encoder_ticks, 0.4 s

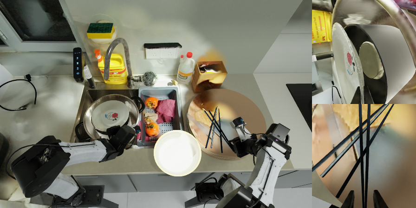R joints -43 55 41 -61 -29 -61, 189 -371 317, 51 20 -84, 37 -93 0, 28. L joints -47 89 31 4 -45 40, 298 168 239, 79 19 -58, -54 -22 -81, 6. Camera -89 -13 1059, 54 -2 -84, -2 -100 1
1556,2672,2520,1351,1713,1357,28,1517,3065,2397,2091,1535,2500,6

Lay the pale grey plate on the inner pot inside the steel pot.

1556,2672,2520,1351,1713,1357,29,1515,3100,2369,2159,1531,2503,0
